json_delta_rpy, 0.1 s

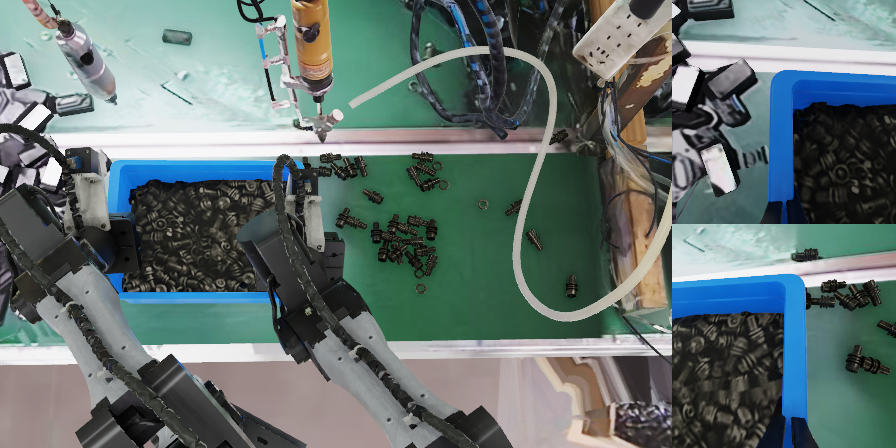R 253 207 63, 50 39 -77, 48 -87 -13, 4. L 161 407 70, 51 20 -83, 50 -86 10, 3. Camera 31 32 1070, 25 13 -96, 47 -88 0

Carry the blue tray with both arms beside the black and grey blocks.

{"right": {"position": {"x": -0.5, "y": -1.2, "z": -4.2}, "rotation": {"roll": 0.5, "pitch": -0.9, "yaw": -0.5}, "grip": 0.00}, "left": {"position": {"x": -1.4, "y": -2.6, "z": -5.7}, "rotation": {"roll": -0.9, "pitch": 0.8, "yaw": 0.1}, "grip": 0.00}}
